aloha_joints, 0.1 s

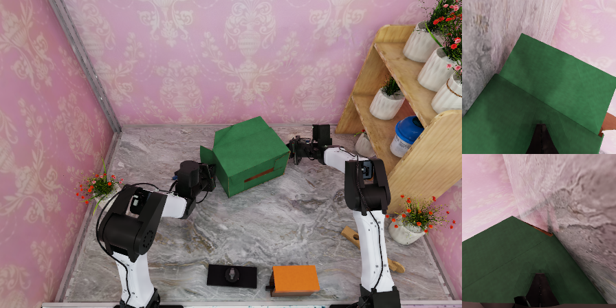R joints 5 146 108 -3 -59 79, 577 -114 48, 31 88 -35, -52 -15 -84, 0. L joints -18 109 47 41 7 -108, 467 136 88, 84 -40 -36, 46 18 87, 0. Camera -117 69 891, 62 0 -78, 0 -100 0
[-0.306, 1.896, 0.813, 0.718, 0.114, -1.881, 0.00, 0.083, 2.549, 1.889, -0.045, -1.029, 1.382, 0.00]

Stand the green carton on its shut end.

[-0.344, 1.825, 0.780, 0.668, 0.119, -1.718, 0.00, 0.093, 2.422, 1.802, -0.053, -1.075, 1.224, 0.00]
